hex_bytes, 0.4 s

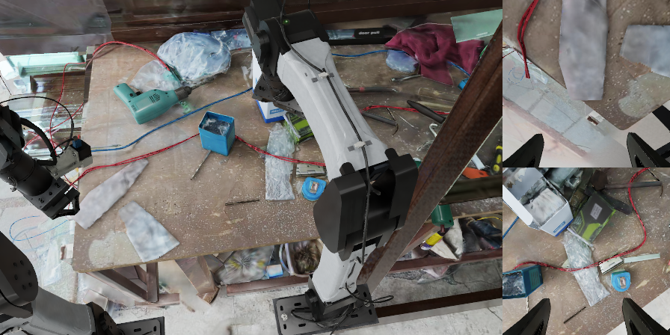R 78 539 460, 20 91 35, 88 -1 -47, 69. L -401 665 302, 4 100 4, 80 -1 -60, 79. Camera 774, 0 87 50, 100 0 0

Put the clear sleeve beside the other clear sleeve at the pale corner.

8008008008008008003EA8008038167FB80580625E
